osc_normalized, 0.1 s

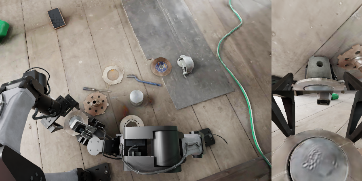R 215 198 14, 72 62 -32, 66 -75 1, 59. L 252 227 55, -22 -13 -97, 57 -82 -1, 92. Camera 88 -11 688, 29 -9 -95, -30 -95 0

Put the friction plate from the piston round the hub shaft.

[0.000, 0.000, 0.000, 0.000, 0.000, 0.000, -0.15, -0.012, -0.007, 0.001, 0.000, 0.000, 0.000, -1.00]
